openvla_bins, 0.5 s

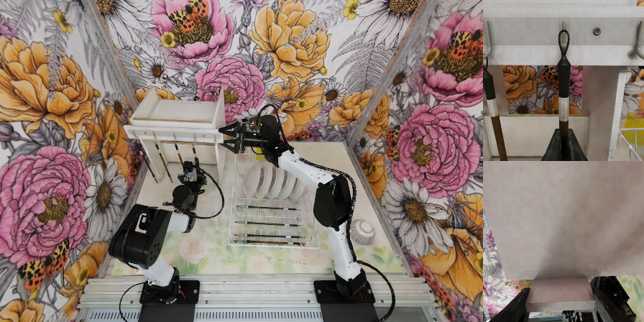R -74 -93 795, -99 -10 11, 1 67 75, 60. L -182 1 835, 5 -88 47, 100 5 -2, 6. Camera 873, 0 -65 -76

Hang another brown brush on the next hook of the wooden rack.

128 128 128 128 128 128 140 128 125 131 128 128 128 0
